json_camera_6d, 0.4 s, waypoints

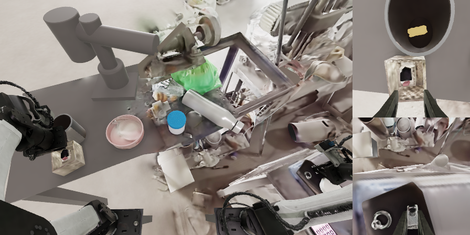R 577 208 641, -15 20 97, 94 -29 20, 15. L -399 94 533, -21 32 92, 92 -25 30, 34. Camera 623, -1 -53 -85
{"right": {"position": [0.577, 0.208, 0.641], "rotation": [-0.317, -0.937, 0.146, 0.937, -0.285, 0.203], "gripper": 0.015}, "left": {"position": [-0.399, 0.094, 0.533], "rotation": [-0.329, -0.914, 0.240, 0.920, -0.252, 0.300], "gripper": 0.034}}

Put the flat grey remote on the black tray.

{"right": {"position": [0.575, 0.209, 0.642], "rotation": [-0.309, -0.939, 0.148, 0.939, -0.277, 0.205], "gripper": 0.012}, "left": {"position": [-0.399, 0.094, 0.533], "rotation": [-0.329, -0.913, 0.240, 0.920, -0.252, 0.300], "gripper": 0.034}}
